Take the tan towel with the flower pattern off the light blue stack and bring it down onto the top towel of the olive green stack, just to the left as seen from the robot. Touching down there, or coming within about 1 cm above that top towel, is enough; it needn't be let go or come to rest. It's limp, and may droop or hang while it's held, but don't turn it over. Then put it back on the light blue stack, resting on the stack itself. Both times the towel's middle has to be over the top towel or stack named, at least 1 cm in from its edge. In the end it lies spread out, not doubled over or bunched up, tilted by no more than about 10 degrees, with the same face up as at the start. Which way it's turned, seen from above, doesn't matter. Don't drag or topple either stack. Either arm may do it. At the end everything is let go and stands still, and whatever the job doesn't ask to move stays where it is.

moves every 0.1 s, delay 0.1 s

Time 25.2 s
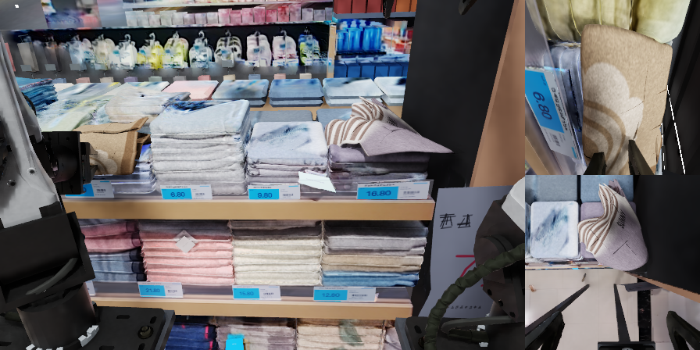C525 R557503382505588547600499492093 L425561407511536593501407536022

L501490504503501501494
L501490504503501502494
L501490504503501502494
L501490504503501502504
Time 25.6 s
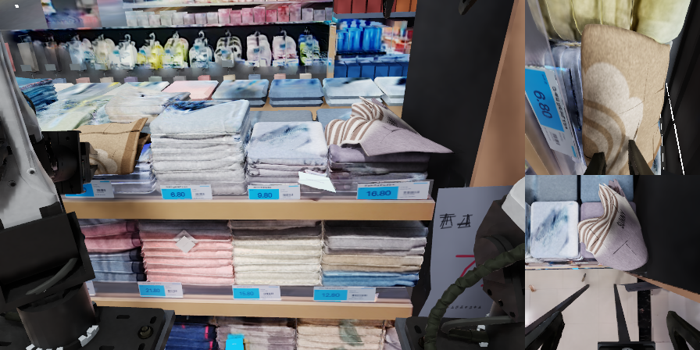C525 R557503382505588547600499492093 L425560406511536593501407536022

L500491504503501502500
L499491504503501502500
L499492504503500502500
L499492504503500502500
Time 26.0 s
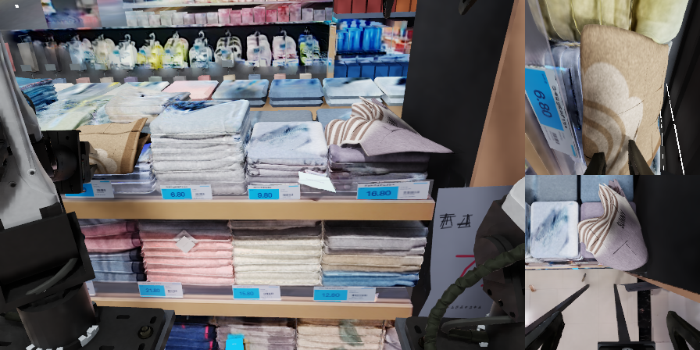C525 R557503382505588547600499492093 L425560406511536593501407536022

L499493504503500502500
L499493504503501501500
L499494503503501501500
L500495503
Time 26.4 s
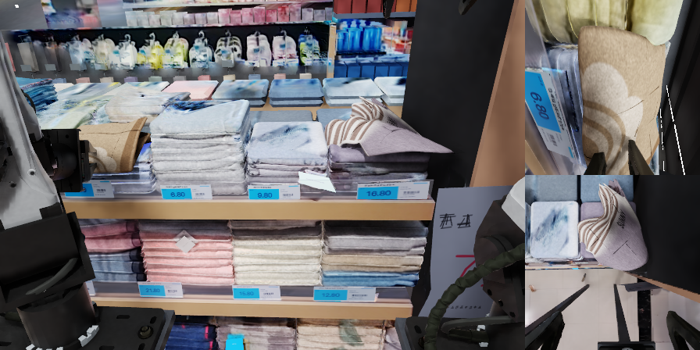C525 R557503382505588547600499492093 L425559407510535593501406535022

L501497501
hold
hold
hold
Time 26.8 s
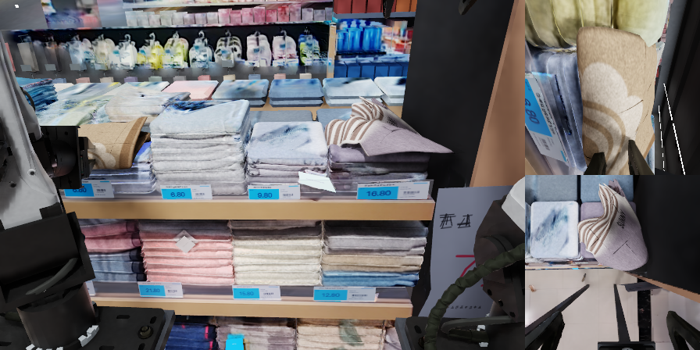C525 R557503382505588547600499492093 L425558408510533594502406533022

L501502499
L501502499
L501502499
L501503499
